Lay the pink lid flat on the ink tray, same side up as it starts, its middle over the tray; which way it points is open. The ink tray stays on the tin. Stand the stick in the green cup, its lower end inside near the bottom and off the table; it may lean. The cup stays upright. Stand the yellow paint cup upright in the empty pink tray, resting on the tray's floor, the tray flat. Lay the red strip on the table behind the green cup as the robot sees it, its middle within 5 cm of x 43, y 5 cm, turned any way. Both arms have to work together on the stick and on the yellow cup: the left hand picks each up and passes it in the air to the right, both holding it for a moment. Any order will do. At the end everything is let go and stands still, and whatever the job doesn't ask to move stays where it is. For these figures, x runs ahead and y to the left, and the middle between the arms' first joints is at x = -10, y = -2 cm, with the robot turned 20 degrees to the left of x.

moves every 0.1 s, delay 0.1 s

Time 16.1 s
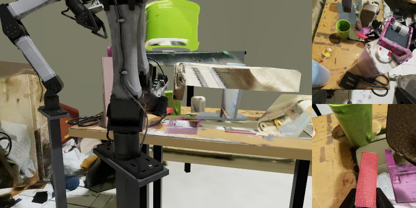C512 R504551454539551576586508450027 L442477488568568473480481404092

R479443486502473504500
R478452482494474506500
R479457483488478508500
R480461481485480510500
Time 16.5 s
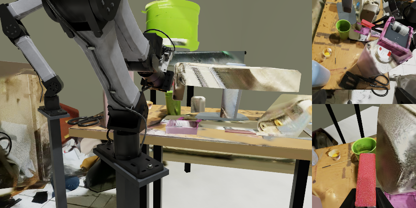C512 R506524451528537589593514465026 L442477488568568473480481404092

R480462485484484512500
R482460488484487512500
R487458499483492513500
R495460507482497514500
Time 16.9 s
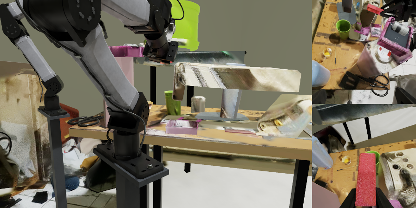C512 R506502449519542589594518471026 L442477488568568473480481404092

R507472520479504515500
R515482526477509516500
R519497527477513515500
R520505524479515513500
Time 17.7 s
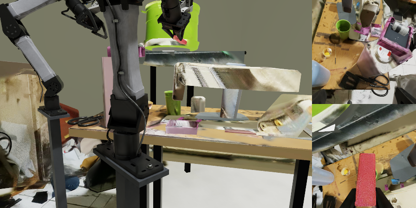C512 R519484470525566571582525448026 L442477488568568473480481404092

R518522519485515508500
R518526519484516509500
R516525517485515508500
R517532516485515508500
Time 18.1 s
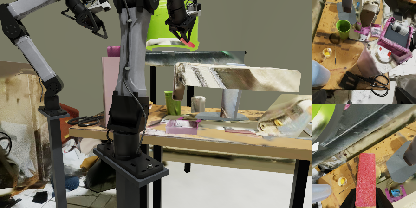C512 R527485480531573561571525434026 L442477488568568473480481404092

R516537513485516508500
R516537512486516507500
R515543511487516507500
R514549507488516506500
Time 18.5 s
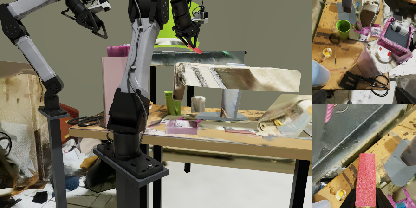C512 R535491488537578551558523422026 L442477488568568473480481404092

R514552506488516506500
R508540503490511505500
R508541503492510504500
R508545499493510503500
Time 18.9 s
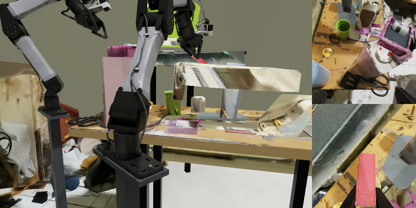C512 R540502493541582541545521413026 L442477488568568473480481404092

R512552501494512502500
R510546501494509502500
R511544504497509501500
R512549504498508500500
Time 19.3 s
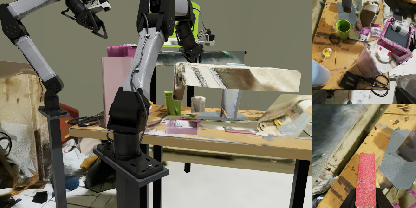C512 R543511494543583535537520409026 L442477488568568473480481404092

R512560503496508500500
R508547502497506500500
R510541505498505499500
R510547506498504500500
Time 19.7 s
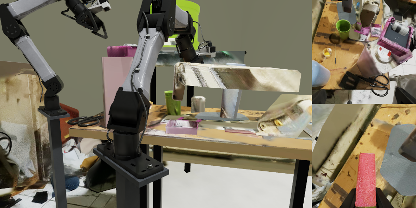C512 R545523495546583532531519407026 L442477488568568473480481404092

R509556504496504501500
R507557500494503501500
R505551499494502501500
R504543499495502501500
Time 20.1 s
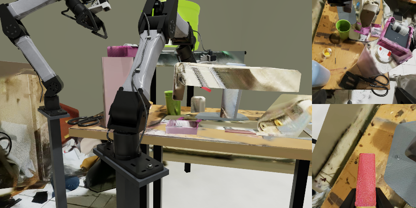C512 R547534498547582532528520406026 L442477488568568473480481404092

R503539499495501501500
R502538498494501501500
R500539495493501502500
R500537494493501502500
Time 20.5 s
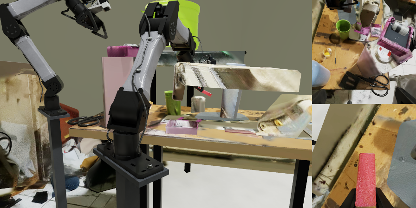C512 R548538499548581533528522406026 L442477488568568473480481404092

R499537493493500502500
R499536493492500502500
R498536493492500502500
R498535493492500502500
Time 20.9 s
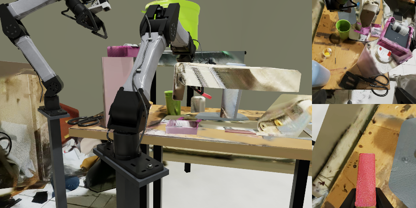C512 R548541500549581533528522406026 L442477488568568473480481404092

R498531492492500502500
R497529491492500503500
R497528491492500503500
R497528491492500503500
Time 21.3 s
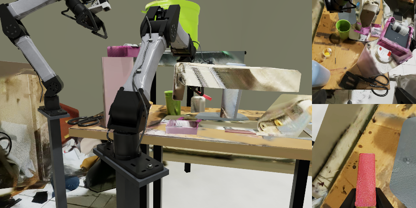C512 R548542501549581533528522406026 L442477488568568473480481404092

R497528490492500503500
R497527491492500503500
R497524491493500502500
R497517491494500502500
R498508493496500501500
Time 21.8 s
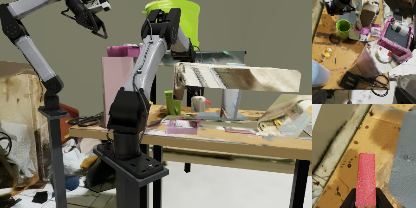C512 R548548500547583530527518406026 L442477488568568473480481404092

R499501496
R499500496
R499500497
R499500498
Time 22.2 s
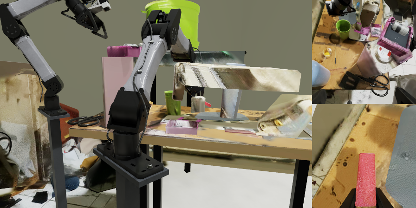C512 R548549499547584528527516405026 L442477488568568473480481404092

hold
hold
hold
hold
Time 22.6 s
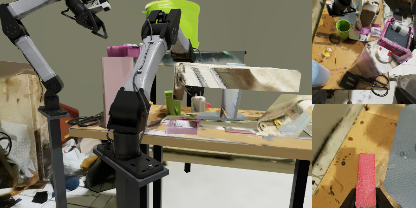C512 R548549498547584527527516405026 L442477488568568473480481404092

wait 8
R501503499
R502508498
R502510498
R504508501
R505502504503501498500
R506500506503501498500
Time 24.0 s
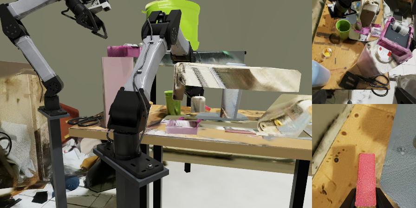C512 R547553496546585525527513405026 L442477488568568473480481404092

R505500505503500498500
R505500505503500499500
R505500505503500499514
R504500504503500499512
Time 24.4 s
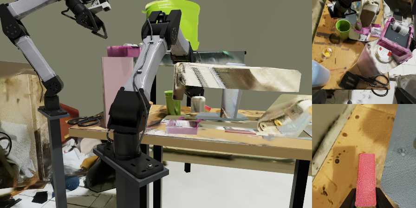C512 R547552496547585525527514405027 L442477488568568473480481404092

R503501504502500499508
R502502502
hold
R500502500
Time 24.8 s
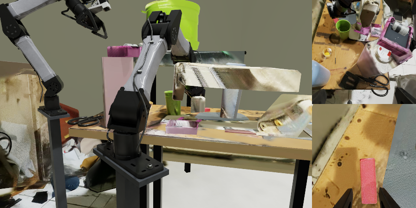C512 R548552497548584527527516405037 L442477488568568473480481404092

R500495499
R500489499
R500478499
R500467499
R496447494499499499500
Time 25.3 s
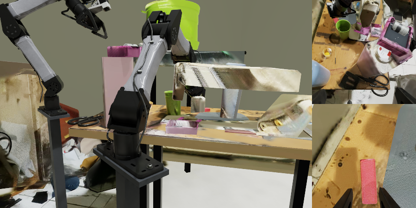C512 R548551498548584527527516405037 L442477488568568473480481404092

R492434487
R487421482496495498500
R489426485498495497500
R488414486499493495500
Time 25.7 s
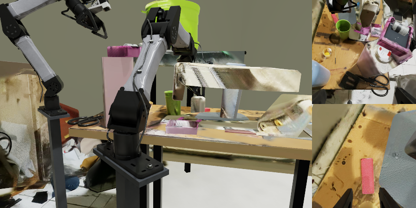C512 R548541496547585525527513405037 L442477488568568473480481404092

R482413478498488495494
R483431480497489496494
R477427476496486496493
R471426469497481495489
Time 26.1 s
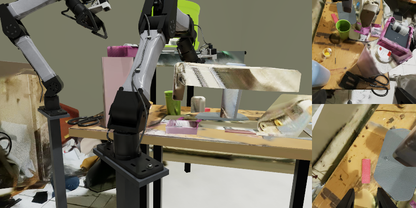C512 R547523492548583527536510407031 L442477488568568473480481404092

R473439473498484496491
R467436465499481496500
R466447464499480496493
R462459460497479497494
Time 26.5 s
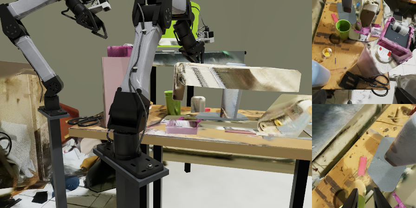C512 R543508485550581532547506412021 L442477488568568473480481404092

R462462460499479497500
R469468473501483498500
R470471473503483498494
R469474472503482497494
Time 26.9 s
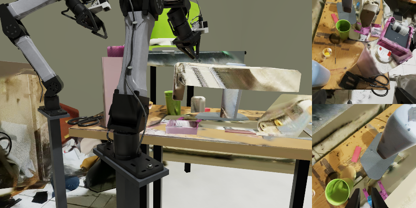C512 R536501474548580536560500420016 L442477488568568473480481404092

R466475465504481497495
R472470476507484497500
R473470477509484495495
R473477475509484495500
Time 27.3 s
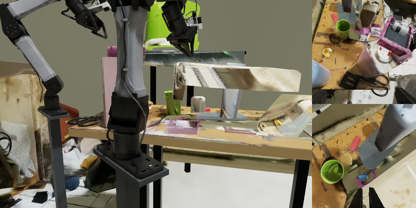C512 R530498463545580540570497428009 L442477488568568473480481404092

R469484467507482495500
R475481476508485496500
R476483479509484494496
R475491478509483493500
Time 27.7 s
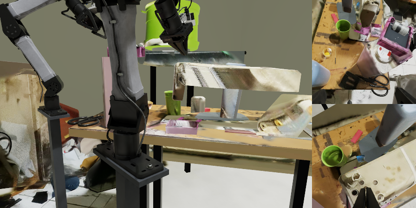C512 R523498452544577547577494437002 L442477488568568473480481404092

R471500471508482493500
R476492479509485494500
R481495484510485493500
R483505487510484492504
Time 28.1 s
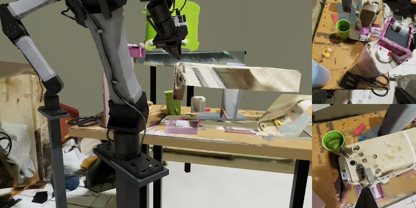C512 R518501443542574553584490447000 L442477488568568473480481404092

R481518482508483492500
R484505490509485494500
R489503498510485493500
R492509502510485492500
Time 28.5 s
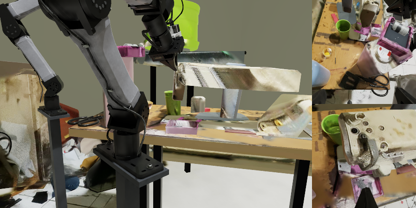C512 R515511435541570558589485456000 L442477488568568473480481404092

R491523498508483491500
R491512500508485492500
R493507507509485491500
R494509512509484489500
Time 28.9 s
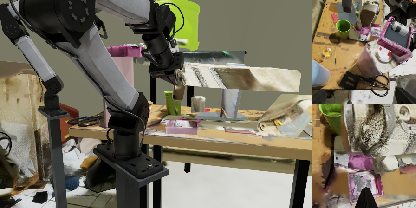C512 R514523431539569561591479465000 L442477488568568473480481404092

R494521511507484489500
R494512510507486491500
R495507517506486489500
R495507523506486486500
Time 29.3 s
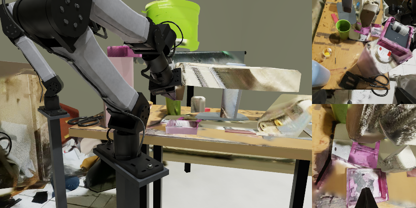C512 R514535430537570561593473474000 L442477488568568473480481404092

R494518525503485485500
R495510520503489489500
R499506525501491487500
R500504533500491484500
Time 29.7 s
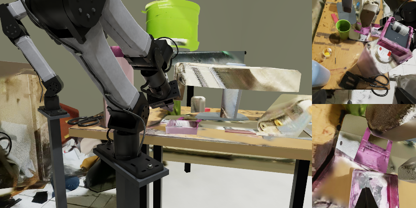C512 R512545434535570562593465486000 L442477488568568473480481404092

R499504533500491485500
R502508529498494486500
R507500528499496486500
R507495531501496487500
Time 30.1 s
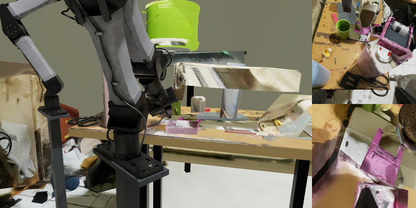C512 R511554440538573557589454500000 L442477488568568473480481404092

R507490529502496489500
R505491524501497492500
R503493520500497493500
R502493519500497494500
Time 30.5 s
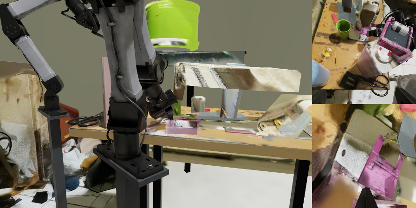C512 R513556445543571556584446502000 L442477488568568473480481404092

R501493518500497495500
R501494517499497496500
R500494516499497497500
R500495516499497497500
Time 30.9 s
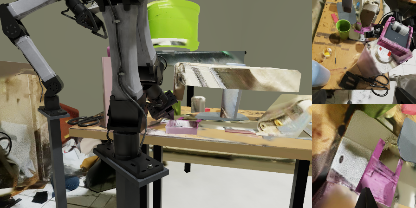C512 R514557448546571554582443505000 L442477488568568473480481404092

R499494514500497498500
R498493512501497498500
R496492510502498499500
R496492509502498500500
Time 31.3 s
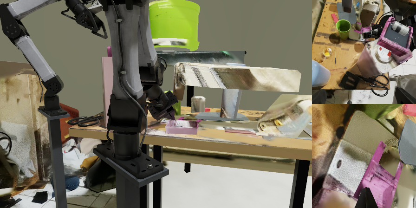C512 R515558450547571553580441507000 L442477488568568473480481404092

R496492509502498500500
R496492509502498500500
R497492509502498500500
R498493507
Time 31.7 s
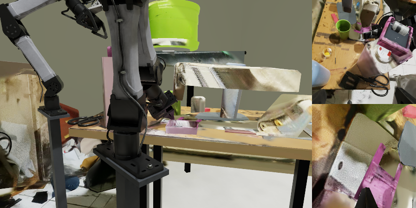C512 R514557451547570553580440508000 L442477488568568473480481404092

R499496503
hold
hold
hold
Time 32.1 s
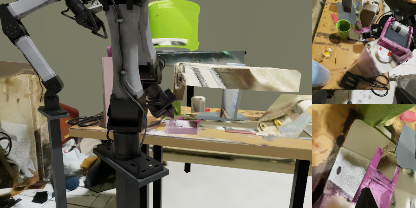C512 R514556452547570554580440508000 L442477488568568473480481404092

R499498501
R499498501
R500498501
R500498501
R500498501
R500498501
R500498501
R500498501
R500498501
hold
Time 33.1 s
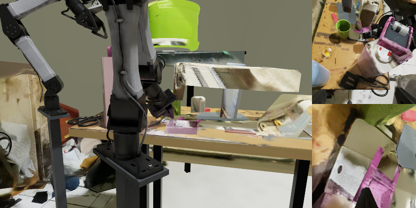C512 R514556451547570554580440508000 L442477488568568473480481404092

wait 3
R503499503499503496500
R505499506497507493500
R508501507496510489500
R512507502494514488500
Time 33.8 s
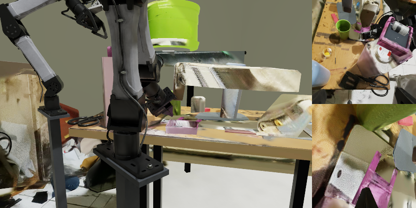C512 R513554454549568555578438508000 L442477488568568473480481404092

R515513493493516488500
R516512491494516487500
R514510492496514489500
R512509494498511491500
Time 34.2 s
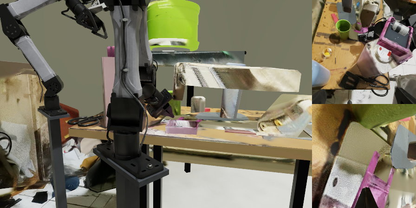C512 R515557455560566546572431506000 L442477488568568473480481404092

R510508496500509494500
R508508498501507496500
R506507499501506497500
R505506499501505497500
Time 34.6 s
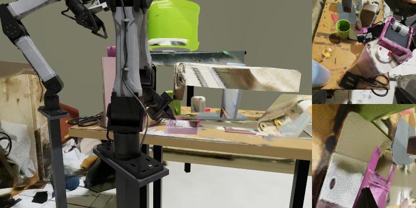C512 R516559454564564542569428504000 L442477488568568473480481404092

R505504498501505497500
R505504498501505497500
R505504498501505497500
R504504498501505498500
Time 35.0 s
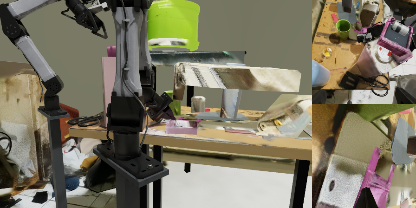C512 R516559454565563541569427503000 L442477488568568473480481404092

R504503498501504498500
R503502498
R502502498
R500502498
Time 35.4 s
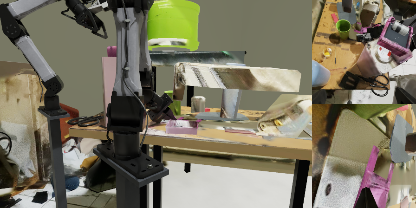C512 R517559454568562540567426500000 L442477488568568473480481404092

R500502498
R499502498
R499502498
R499502498
R499502498
R499502498
R499502498
R499502498
R499502498
R500502498
R500502498
R500502498
R500502498
R500502498
R500502498
R500502498
R500504498
R500506498
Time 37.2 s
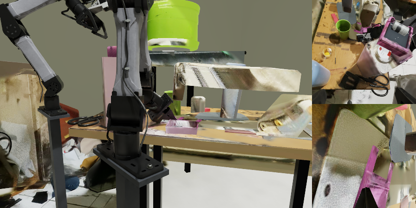C512 R517559454568561540567426499000 L442477488568568473480481404092

R500507499
R499508498
R499508498497499501500
R498508497497499502500
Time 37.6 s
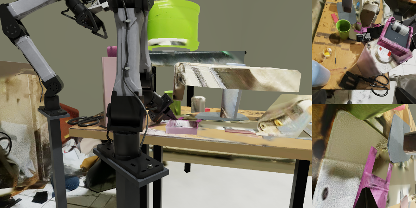C512 R518559454569560540566425497000 L442477488568568473480481404092

R498508497497499502500
R498508497497498502500
R497508497497498502500
R497508496497498502500
R497508496496498502500
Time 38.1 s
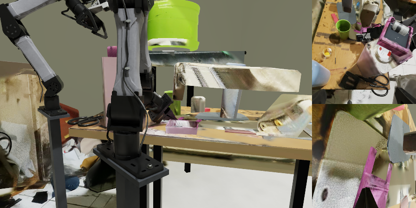C512 R518559454570559541566425497000 L442477488568568473480481404092

R498508496496498502500
R497508496496498502500
R495508498498496504500
R492507499499494506500
R488507502501490510500
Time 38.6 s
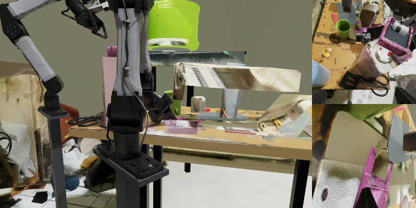C512 R518559454570559541566425497000 L442477488568568473480481404092

R482507505503486513500
R479507506503484516500
R476507507502483517500
R474508508502483517500
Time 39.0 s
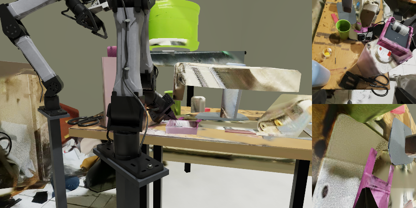C512 R518559455564561547570429497000 L442477488568568473480481404092

R475508507501485514500
R475508506500485514500
R474508505500485515500
R477506504500486514500
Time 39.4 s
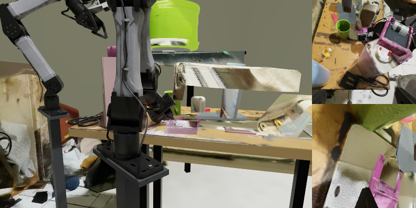C512 R515560456554565554576435501000 L442477488568568473480481404092

R479505503500488511500
R482505501499490509500
R483505500498492507500
R485505499498493507500
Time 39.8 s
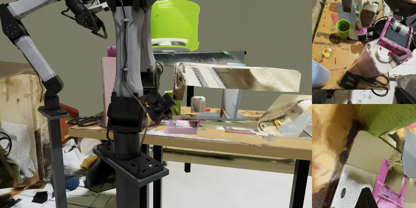C512 R513560458548566557579439504000 L442477488568568473480481404092

R485505498498493506500
R485505498498493506500
R486505498497493506500
R486505498498493506500
R486498498497493506500
R486491498498493506500
R487486498498494506500
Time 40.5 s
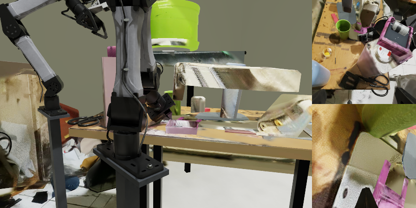C512 R512560458546567558580440505000 L442477488568568473480481404092

R490481499498496504500
R494478496502501504500
R496475496505505505500
R497474496509507506500
